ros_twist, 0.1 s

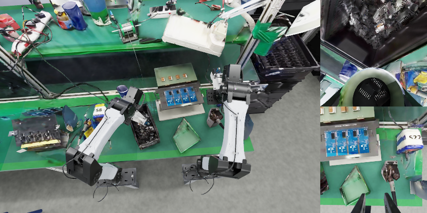R 279 -274 305, 45 2 -89, 2 -100 -1, 29. L 291 133 183, 38 14 -91, -78 58 -24, 69. Camera -108 -20 980, 47 -1 -88, -7 -100 -2

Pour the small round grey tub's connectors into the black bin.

right_twist: {linear: {x: 0.000, y: 0.000, z: 0.000}, angular: {x: 0.00, y: 0.00, z: 0.00}}
right_gripper: {position: 0.030}
left_twist: {linear: {x: 0.019, y: -0.067, z: -0.032}, angular: {x: 0.80, y: -0.16, z: -0.45}}
left_gripper: {position: 0.058}
